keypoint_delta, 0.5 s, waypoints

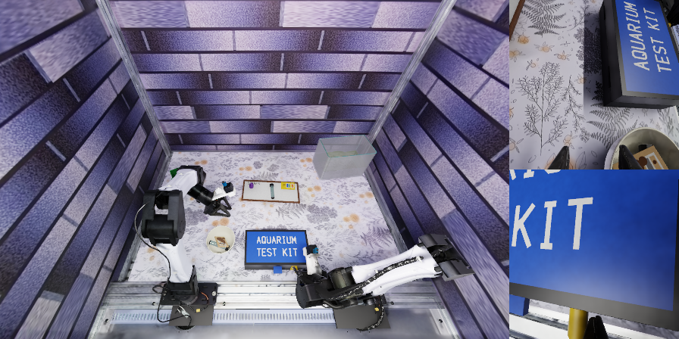R 169 833 197, -32 82 48, 94 32 8, 0. L -109 761 418, 74 64 -21, -2 -29 -96, 39. Camera 886, 0 76 65, 100 0 0

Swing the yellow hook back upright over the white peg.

R523446487462487499539513506 L501499500498501495497504504
